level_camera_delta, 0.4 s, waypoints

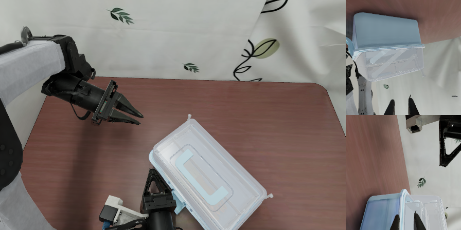R -47 495 115, -18 18 97, 19 -96 21, 14. L -86 433 237, 87 44 -22, 31 -14 94, 13. Camera 573, 0 87 49, 100 0 0

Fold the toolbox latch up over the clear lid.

R491490482475488488499 L500501498498500499499
